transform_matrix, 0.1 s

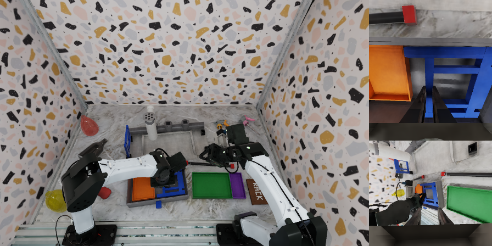R 247 -157 201, 30 62 -72, -2 -75 -66, 34. L 202 24 50, 15 5 -99, 14 -99 -3, 12. Camera -128 -58 873, 64 -2 -77, -1 -100 1
right matrix: 0.954 -0.024 0.299 0.247 -0.215 -0.751 0.624 -0.157 0.210 -0.660 -0.722 0.201; gripper: 0.034
left matrix: 0.979 0.136 0.154 0.202 0.130 -0.990 0.048 0.024 0.159 -0.027 -0.987 0.050; gripper: 0.012

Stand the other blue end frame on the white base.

right matrix: 0.954 -0.024 0.299 0.247 -0.214 -0.751 0.625 -0.157 0.209 -0.660 -0.721 0.201
left matrix: 0.977 0.127 0.169 0.199 0.124 -0.992 0.031 0.030 0.171 -0.010 -0.985 0.090; gripper: 0.000
